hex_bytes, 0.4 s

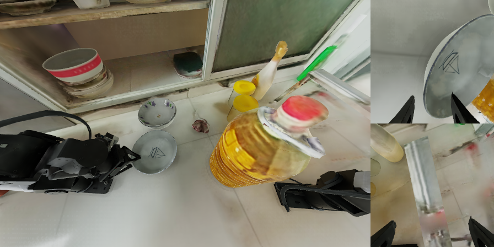R 595 135 257, 7 88 48, 100 -3 -9, 92. L -206 392 102, 42 87 27, 73 -50 47, 45. Camera 459, -2 82 57, 100 3 0

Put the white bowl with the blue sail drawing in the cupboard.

8008008008008008000008047FD8577FD7F87FEA56
